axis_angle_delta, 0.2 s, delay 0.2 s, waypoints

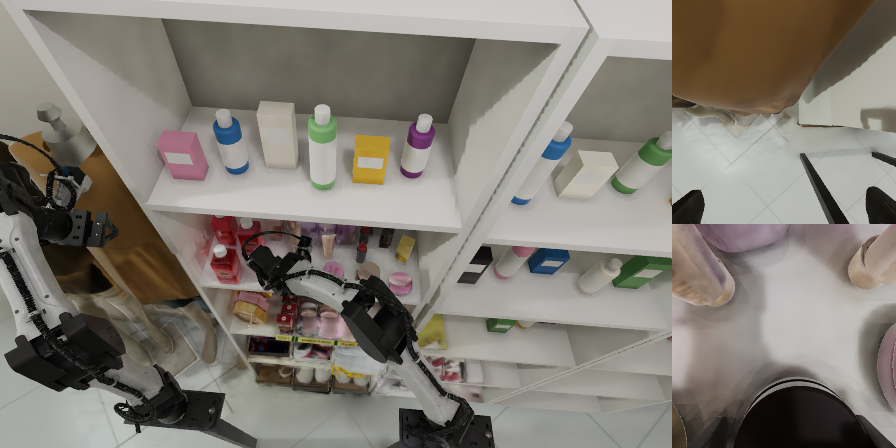R 347 62 379, 51 -12 -85, -22 -97 0, 71. L 278 477 662, 47 -2 -88, -1 -100 2, 94. Camera -110 -46 1315, 57 2 -82, 7 -100 2

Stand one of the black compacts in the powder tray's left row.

right position: -0.1 -0.2 -0.1; rotation: -0.77 0.63 -0.09 1.5; gripper: 6.3
left position: 0.0 0.0 0.0
